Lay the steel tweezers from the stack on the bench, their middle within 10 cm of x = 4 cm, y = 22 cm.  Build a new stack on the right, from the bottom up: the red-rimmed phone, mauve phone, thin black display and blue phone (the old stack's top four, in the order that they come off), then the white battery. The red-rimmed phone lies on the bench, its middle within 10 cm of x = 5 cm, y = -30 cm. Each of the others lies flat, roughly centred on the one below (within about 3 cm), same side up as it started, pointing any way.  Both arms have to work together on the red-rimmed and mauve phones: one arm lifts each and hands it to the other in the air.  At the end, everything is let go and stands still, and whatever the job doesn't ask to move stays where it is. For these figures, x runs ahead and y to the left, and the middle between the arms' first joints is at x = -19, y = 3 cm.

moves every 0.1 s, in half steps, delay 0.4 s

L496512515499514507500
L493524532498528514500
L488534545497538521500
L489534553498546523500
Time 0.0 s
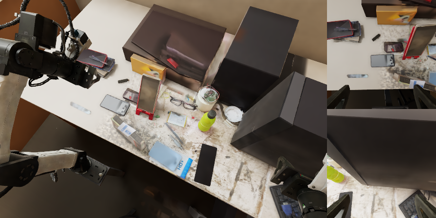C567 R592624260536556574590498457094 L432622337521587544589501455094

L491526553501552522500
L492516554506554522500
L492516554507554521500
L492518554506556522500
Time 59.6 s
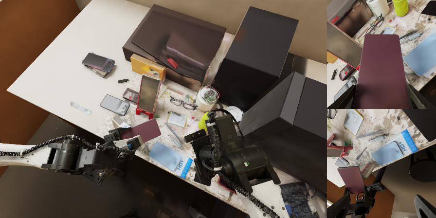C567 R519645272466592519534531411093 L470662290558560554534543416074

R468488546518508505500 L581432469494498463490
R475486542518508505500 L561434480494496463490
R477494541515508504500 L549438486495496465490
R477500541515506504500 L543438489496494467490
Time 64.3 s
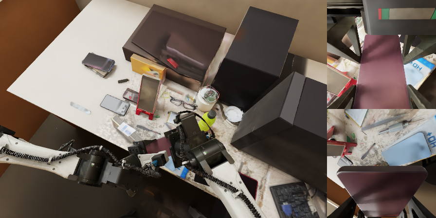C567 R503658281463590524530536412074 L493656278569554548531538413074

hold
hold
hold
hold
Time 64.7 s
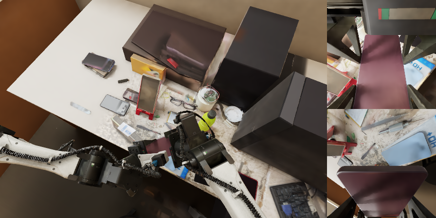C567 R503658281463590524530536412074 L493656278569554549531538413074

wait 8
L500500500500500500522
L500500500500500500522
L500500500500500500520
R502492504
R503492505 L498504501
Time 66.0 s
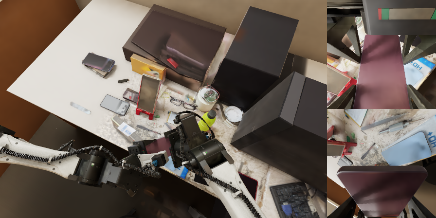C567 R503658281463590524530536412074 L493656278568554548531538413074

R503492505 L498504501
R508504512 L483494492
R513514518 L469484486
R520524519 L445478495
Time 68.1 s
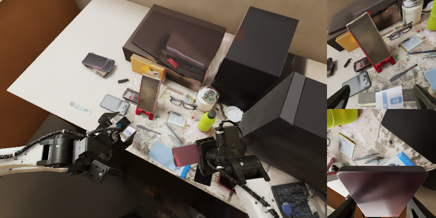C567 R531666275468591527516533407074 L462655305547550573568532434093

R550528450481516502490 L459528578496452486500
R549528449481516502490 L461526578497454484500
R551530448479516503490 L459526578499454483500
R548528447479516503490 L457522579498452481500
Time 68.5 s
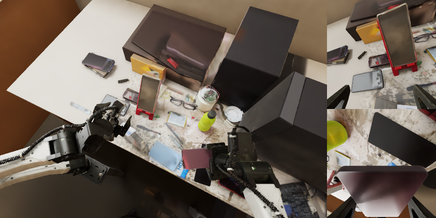C567 R540669271472592526505529404074 L454656318528549583584529454093

R546528448479514503490 L459518578500452480500
R545530446479514503490 L460512580502452479500
R545530446479514503490 L462502584505452478500
R546532443478514506490 L459494587509450476500
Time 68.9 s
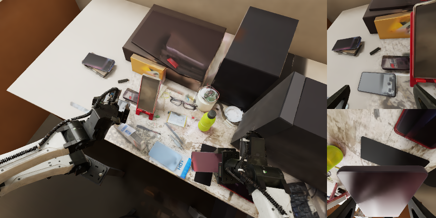C567 R549673267475594525492524403074 L447661331508550586593526476093

R545532444478514506490 L456496586508448479500
R544534442477512506490 L454500585507446481500
R539538442475512507490 L449504585508446483500
R538542440474512510490 L446506582507444486500
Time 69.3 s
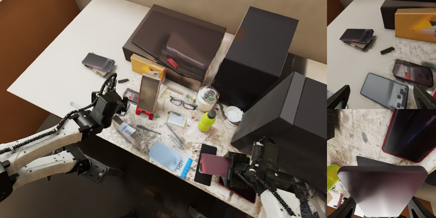C567 R557676264477594524482520404074 L441666341493553584597523494093

R538544438472512511490 L442510580507444486500
R538542440472512511490 L441512578505442487500
R537542441475512512490 L436518571502442490500
R537542441475512512490 L431524565498442492500
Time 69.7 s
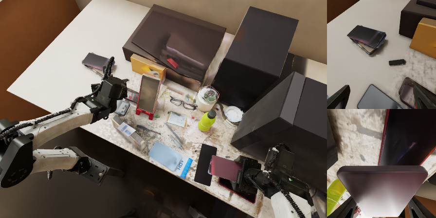C567 R567678259480595524470517406074 L436668356476554581597515518093

R528542445476508511490 L428532558493444494500
R522546452478506510490 L426536554491444495500
R507548462483502510490 L426540550489442496500
R499550470485500509490 L424544546488442497500
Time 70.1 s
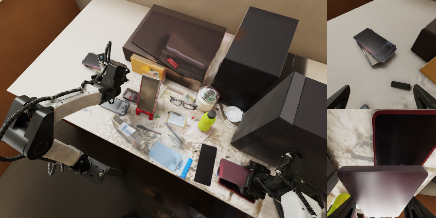C567 R576683255480596520459511409074 L431668371463554575591505542093

R492546473486496509490 L424546542484442499500
R492542477488496508490 L423548538482444499500
R492532477490496507490 L434542511482456504500
R492528477488496508490 L436542499480460505500
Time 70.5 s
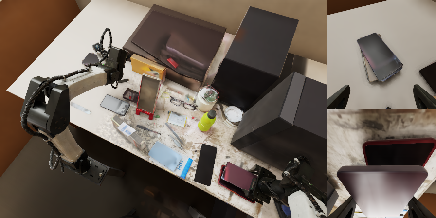C567 R581687251480597517454506411074 L426670383452556567581499559093

R489526476489496510490 L440540495480462505500
R488526475489498510490 L441538505483462506500
R488524475489498510490 L445538490482468508500
R486522474487498510490 L445540481478472510500
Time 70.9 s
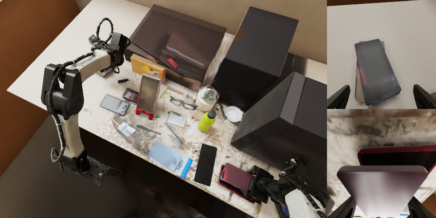C567 R581691251480597516454505411074 L420673396441561554564494577093

R486520475487496510490 L449536480478474510500
R486522474487496510490 L451534485480476509500
R486522474487496510490 L450534481480476509500
R486520475489498510490 L451536476478478510500
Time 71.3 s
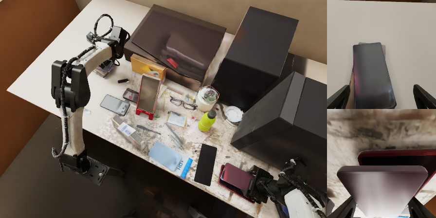C567 R582692251481597516454506411074 L417675402438563546554491584093

R484522474487498510490 L454534477480480509500
R483522473487498510490 L454534477478480510500
R483522473487498510490 L454534477478480510500
R483520473487498510490 L457534474479484512500
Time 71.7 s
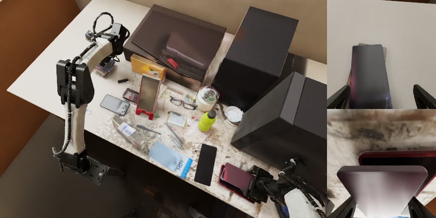C567 R582692251481597516454506411074 L415676405436564542548491587093

R484520474487498510490 L459536464479486512500
R486518474487498510490 L463534462479488512500
R486518474487498510490 L463532464479490512500
R486516475489498510490 L464532466479490512500
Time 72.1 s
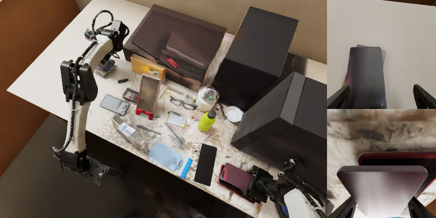C567 R582693251481597517454506411074 L414676408435565538543490590093

R486508480490498507490 L465532468481490511500
R489502485494498505490 L469528470483492510500
R490500489495498504490 L478516477486494509500
R491500491 L488504484492498506500
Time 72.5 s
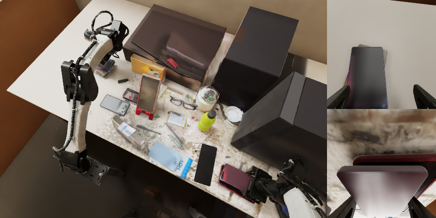C567 R582695250479597515454503411074 L413677407434566537542491591093

R495500494 L498500490495500504500
R496500495 L500500496
hold
hold
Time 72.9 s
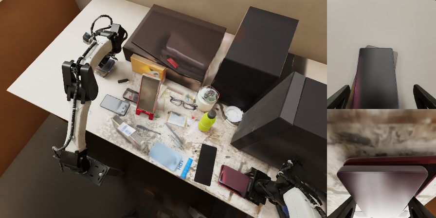C567 R581695248477597512455501411074 L409680404430565530538499592093

L504502498
hold
L503496501
L503496501
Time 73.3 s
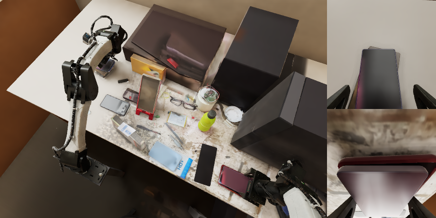C567 R580695248476597511455499410074 L408680404429565529538500593093

L503496501
L503494503
L503494503
L502492504
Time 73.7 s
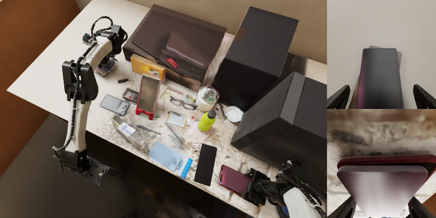C567 R580695248476597511455499411074 L408681403429565528538501593093

L502492504
R501500502500500500521 L502506504
R501500502500500500521 L503518501502498499500
R501500502500500500518 L501524502
L503524505505496497500
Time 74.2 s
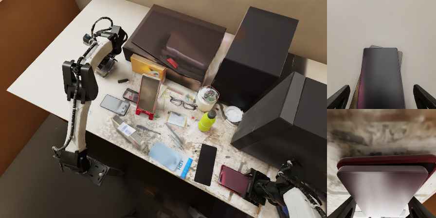C567 R580695248476597511455499411074 L408681403429565528538502593093

L503528505505496497500
L503530505505496497500
L503532505
L501534506
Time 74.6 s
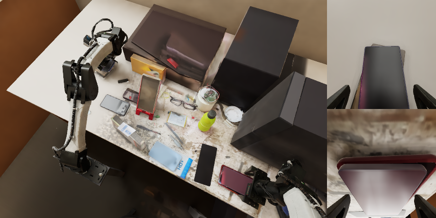C567 R580695248476597511455499411093 L408683402429565527538504592093

L501536506
L501534506
L503532505
L503526505
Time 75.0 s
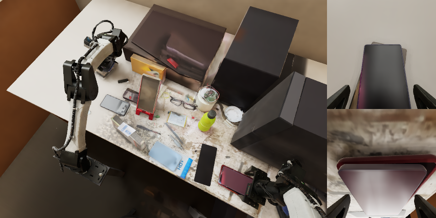C567 R580695248476597511455499411093 L408685402429565527537503593093

L502526504
L502526504
L501526502
L501524502
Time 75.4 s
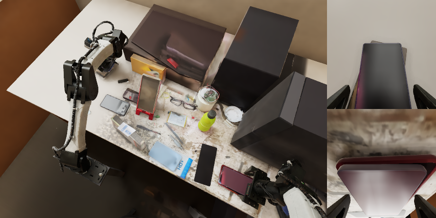C567 R580695247476596511455499411093 L408686402429565527537502593093

L500522500
L500516500
L500506500
hold
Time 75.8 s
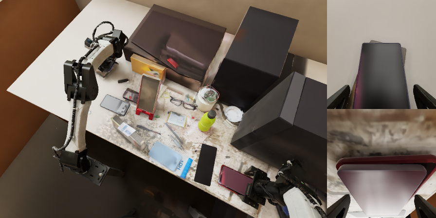C567 R580695247476596511455499411093 L408687403429565527537501593093

hold
hold
L500498500500500500460
L501498502500500500460
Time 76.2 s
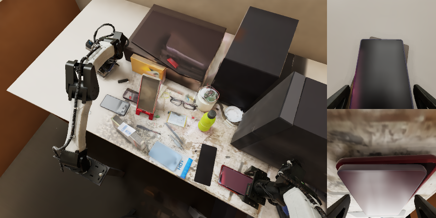C567 R580695247476596511455499411093 L408690402429565527536501593093

L501498502500500500460
L501498502500500500460
L501498502502500499460
L502496504
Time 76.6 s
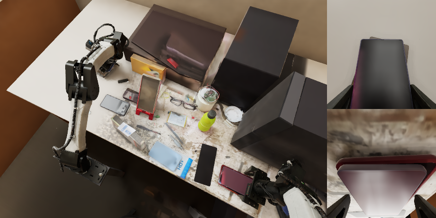C567 R580695247476596511455499411093 L408690402429565527536501593082

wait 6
R502466499502498499500 L507464486500508500490
R502432499501494497500 L514430469500518500490
R505424496504482494500 L523420445498528501490
R503428488507470490500 L538410434501538497490
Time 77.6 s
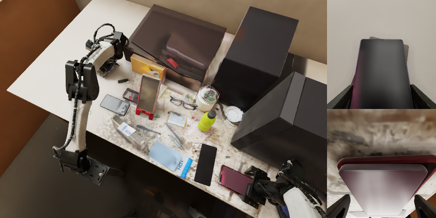C567 R580695248476597511455499411093 L408690403429565527536501593082

R496450478507460490500 L548404438507546497490
R499466474506456489500 L552410445511548495490
R504472476507454486500 L552418450511550495490
R512472479509452482500 L551426448508550494490
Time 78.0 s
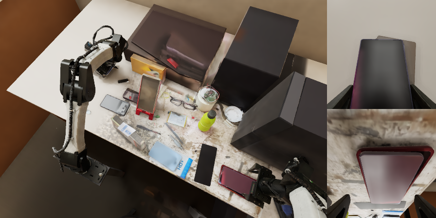C567 R582688249477597512458501409093 L408688395430565528541506591082

R517470483511452482500 L551432443506550495490
R517470483512450479500 L552432441506548495490
R517472485512450479500 L556434439507548497490
R517472483512450479500 L555438437507548497490
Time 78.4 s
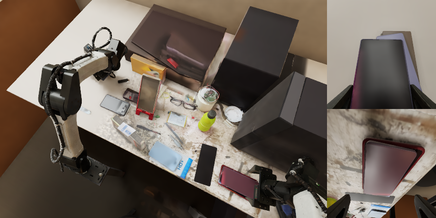C567 R581684247477597510477505403093 L414678383438566541559505581082

R517472485512450479500 L555442433505548497490
R517470485512450479500 L554446431505548496490
R518470487512450479500 L554448431505546496490
R518470487512450479500 L553452429505546496490
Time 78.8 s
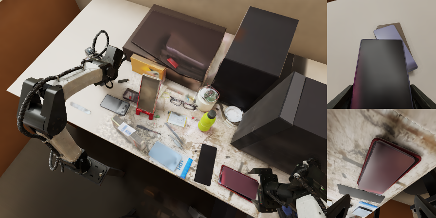C567 R582681246481597511500511401093 L420671373449567553574504567082

R518470487512450479500 L554456426503546497490
R516470488512450479500 L554460422501544497490
R516470488512450479500 L553466420500544500490
R517470490514450478500 L550474413496544502490
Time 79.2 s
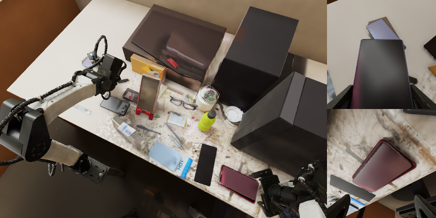C567 R583678244483598512520515403093 L427666363460568562585503552082

R519470489514450478500 L547480410495542503490
R519468489514450478500 L544482409495542503490
R517468490514450478500 L544486409495540504490
R515468491515450480500 L544490409494540505490
